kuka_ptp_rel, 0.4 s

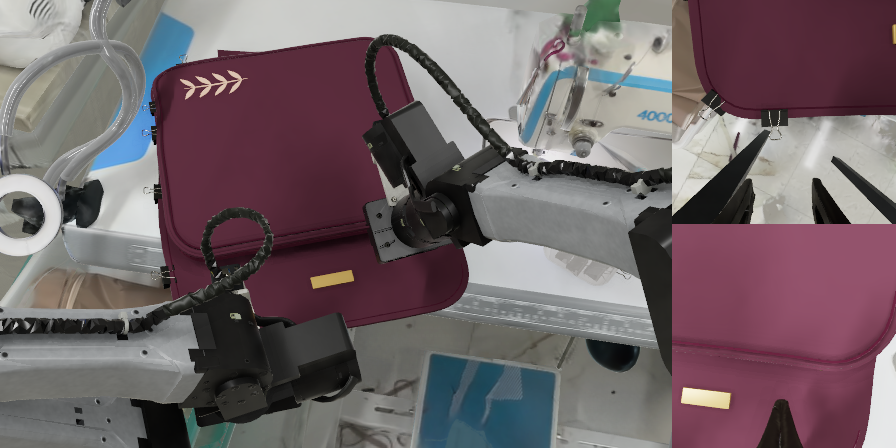R joints 46 106 68 -24 7 16, 316 51 63, 42 26 -87, 48 -88 -3, 0. L joints -62 53 22 -55 -26 -83, 120 182 35, 42 15 -90, 37 -93 1, 42. Camera -211 28 821, 57 10 -82, 17 -99 0

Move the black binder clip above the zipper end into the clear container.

R: PTP_REL {A1 -0.07, A2 -0.41, A3 -0.43, A4 0.05, A5 0.01, A6 -0.51}
L: PTP_REL {A1 0.01, A2 0.55, A3 0.09, A4 -0.12, A5 -0.13, A6 0.09}
L: GRIP(42.3)
